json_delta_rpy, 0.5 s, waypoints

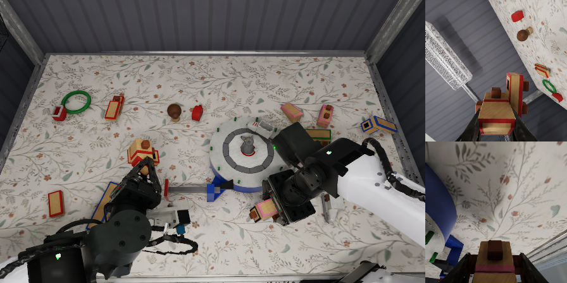R 181 -146 78, -6 27 -96, -93 -36 -5, 53. L 227 124 214, 97 -11 -23, -12 57 -81, 31. Camera 3 4 709, 49 -2 -87, -1 -100 2

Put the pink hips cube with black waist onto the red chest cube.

{"right": {"position": {"x": 106.6, "y": 58.9, "z": 77.0}, "rotation": {"roll": 22.5, "pitch": -14.8, "yaw": 23.8}, "grip": 0.13}, "left": {"position": {"x": -8.1, "y": -33.7, "z": 11.6}, "rotation": {"roll": -23.3, "pitch": -1.2, "yaw": -0.1}, "grip": 0.00}}
